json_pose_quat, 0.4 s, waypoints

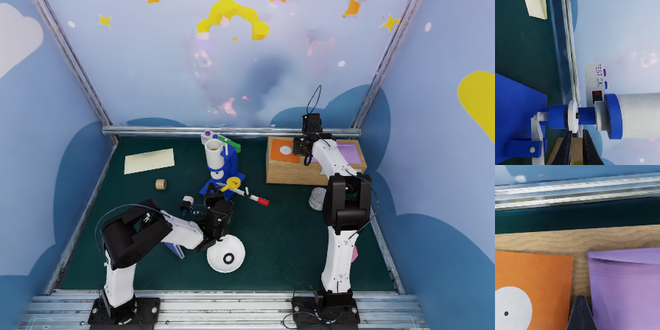R 552 -295 154, 61 -7 -79, -11 -99 1, 0. L 375 66 136, 97 24 -10, 13 -9 99, 11. Camera -131 -47 880, 63 -2 -77, -1 -100 2
{"right": {"position": [0.552, -0.295, 0.154], "rotation": [0.022, 0.945, -0.051, 0.323], "gripper": 0.000}, "left": {"position": [0.375, 0.066, 0.136], "rotation": [0.381, 0.492, 0.555, 0.552], "gripper": 0.011}}

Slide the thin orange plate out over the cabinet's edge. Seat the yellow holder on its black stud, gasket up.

{"left": {"position": [0.376, 0.066, 0.159], "rotation": [0.367, 0.503, 0.552, 0.555], "gripper": 0.000}}
